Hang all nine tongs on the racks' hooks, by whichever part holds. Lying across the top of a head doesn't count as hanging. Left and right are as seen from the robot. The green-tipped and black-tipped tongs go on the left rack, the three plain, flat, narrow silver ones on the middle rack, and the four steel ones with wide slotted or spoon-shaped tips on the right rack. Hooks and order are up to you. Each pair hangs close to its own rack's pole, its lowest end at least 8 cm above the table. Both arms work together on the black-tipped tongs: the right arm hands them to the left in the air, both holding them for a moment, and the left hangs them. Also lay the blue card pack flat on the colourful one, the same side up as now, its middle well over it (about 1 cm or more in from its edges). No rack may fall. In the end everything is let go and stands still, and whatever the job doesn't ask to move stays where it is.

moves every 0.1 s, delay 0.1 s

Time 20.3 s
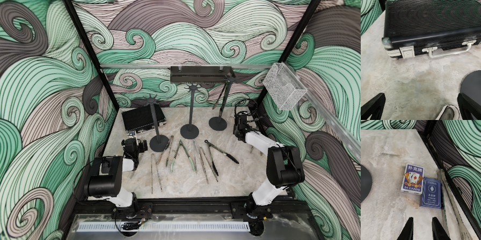C549 R609689393546564562588473462024 L430705379483551584598501519094

R531511503489491511500
R531513505489491511500
R519512506491491508500
R519515504490491507500
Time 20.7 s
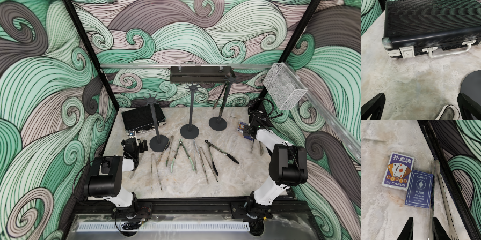C549 R621693392537575554592479467024 L430705379483551584598501519094

R523516503489491508500
R529516504489491509500
R526512502491493507500
R519511501492493506500
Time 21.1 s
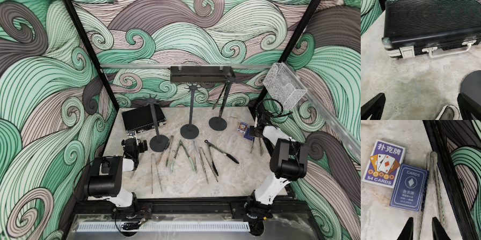C549 R631699391528584547595484472024 L430705379483551584598501519094

R513510501493492505500
R513509503494493505500
R514508502495494504500
R514506502496495504500
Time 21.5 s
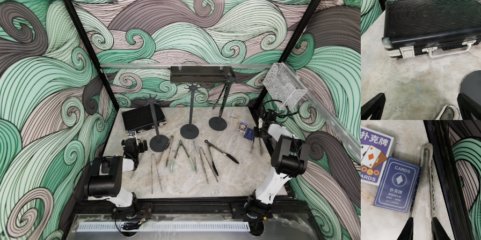C549 R636703390521589541596487477024 L430705379483551584598501519094

R510504503497495503500
R508504503497496503500
R508504503497496502500
R509504503497496502500
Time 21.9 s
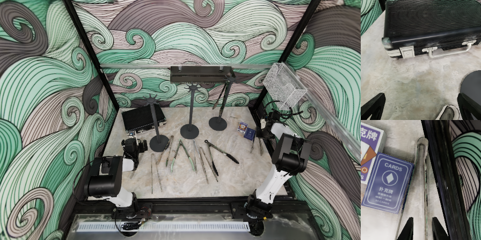C549 R639704390518591537597490479024 L430705379483551584598501519094

R510504503498496502500
R508502503499497502500
R505501504
R502500505
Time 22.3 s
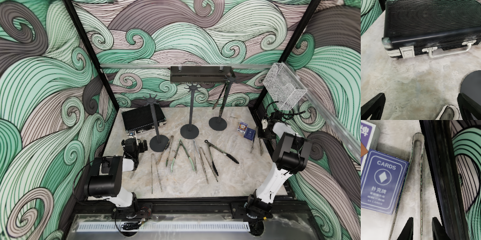C549 R641706389515593535598491480024 L430705379483551584598501519094

R502499506
R502499506
R502499506
R502499504
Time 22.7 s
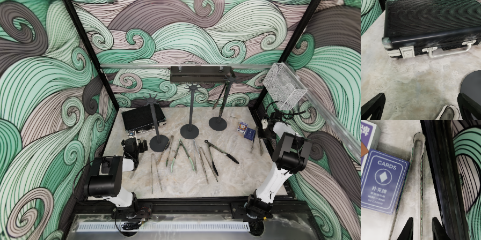C549 R641706389515593535598492481024 L430705379483551584598501519094

R502500502
hold
hold
hold
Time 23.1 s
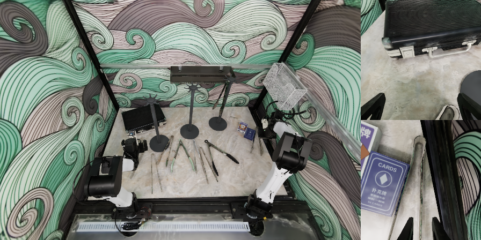C549 R642706390514593535598492482024 L430705379483551584598501519094

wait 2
R502505504500502499500
R505510508501503499500
R506514512501503501500
R506515513501503503500
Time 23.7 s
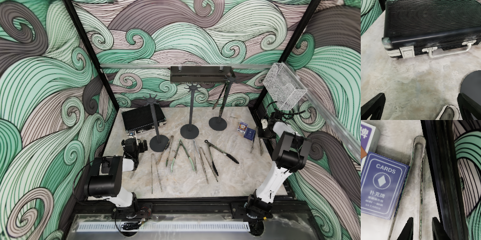C549 R642708391514593535598492482024 L430705379483551584598501519094

R505509511502503502500
R503507507502503503500
R501506504502502503500
R500507504502502504500
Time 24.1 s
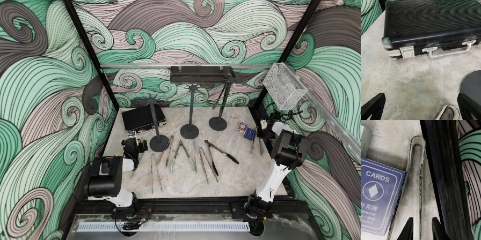C549 R643712393512593534598494481024 L430705379483551584598501519094

R500509503502502504500
R500509503502502504500
R500508503502502504500
R500508503502501504500
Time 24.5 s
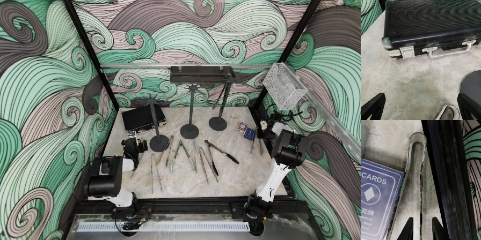C549 R643715394509594534598498481024 L430705379483551584598501519094

R500506502501501503500
R500503503
R500500503
R500499503
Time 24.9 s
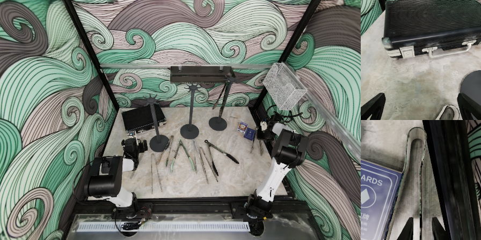C549 R643717394506594534598500481024 L430705379483551584598501519094

hold
hold
hold
R500500501501501500477
R500500501501501500477
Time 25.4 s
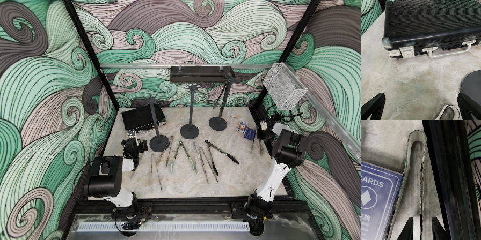C549 R643716394506594535598501481016 L430705379483551584598501519094

R500500500501501500492
hold
hold
hold
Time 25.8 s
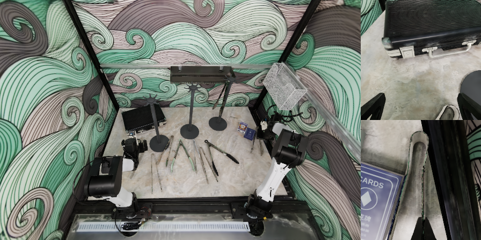C549 R643716394506593535598501480002 L430705379483551584598501519094

R501490499500500496499
R502479499500500492499
R503467498500500484499
R504455498500500477499
R497443502509496481499
R493437506516491488499
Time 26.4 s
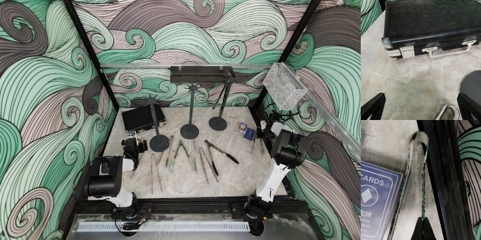C549 R643712394516593534598491480002 L430705379483551584598501519094

R492438506521488495499
R490440509523486499499
R486443511525484502499
R483444511525482503499
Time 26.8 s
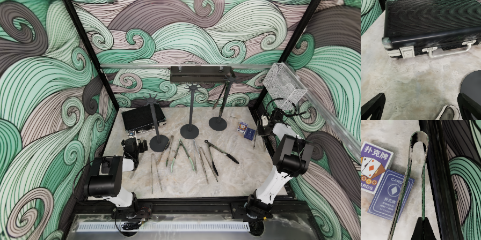C549 R640698395516584551599490487002 L430705379483551584598501519094

R479443511526481503499
R478441511527481503499
R476439510528481503499
R475438510529481504499
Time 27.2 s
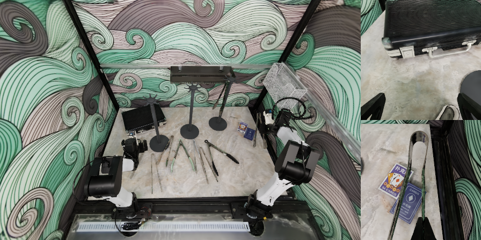C549 R635686397502572570600498500002 L430705379483551584598501519094

R473439509529481504499
R471439508529480503499
R468439507529480503499
R467438506529481503499
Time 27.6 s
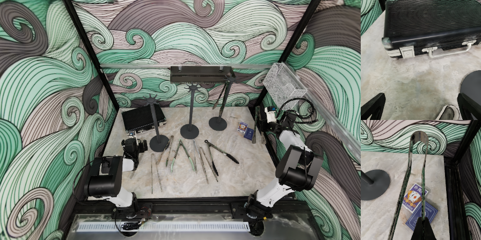C549 R628675400486553583599503515002 L430705379483551584598501519094

R465438505530482504499
R464438505530482504499
R463437505530482504499
R461435506531482504499
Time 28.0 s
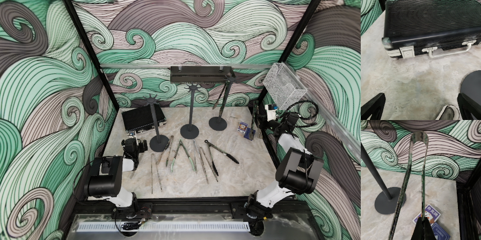C549 R620664402470532590595504530002 L430705379483551584598501519094

R459434507531481504499
R459436507531482504499
R460438508529482504499
R461444510528483505499
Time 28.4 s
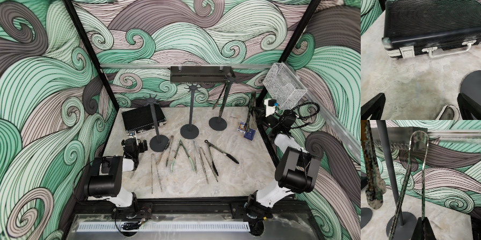C549 R609649406454505588589499546002 L430705379483551584598501519094

R461443512527483505499
R462436514529484504499
R470441511523489502499
R480452507517495501499
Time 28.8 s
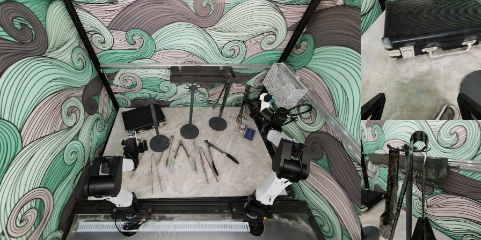C549 R597638413439484577579493561002 L430705379483551584598501519094

R488466504510499501499
R493476506506501501499
R496483509503502501499
R497485511502502501499
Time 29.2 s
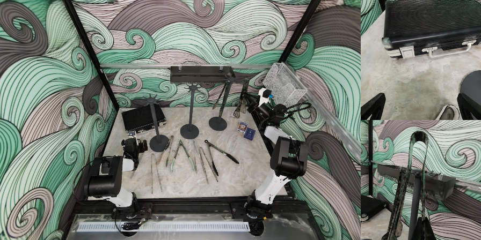C549 R592630413435477572576486564002 L430705379483551584598501519094

R498487512501503501499
R497488512501503501499
R499490510501504502499
R500492509501504501499
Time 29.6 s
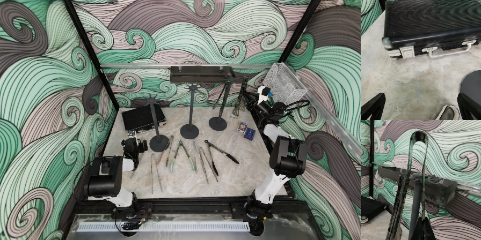C549 R590628415434476571575486565002 L430705379483551584598501519094

R502493508501504501499
R503492507501504501499
R503492506501504501499
R502491506501504501499
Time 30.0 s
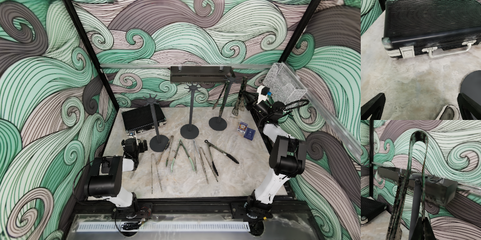C549 R590628416434476572575487564002 L430705379483551584598501519094

R502493505501503501499
R501495503
R501498501
hold
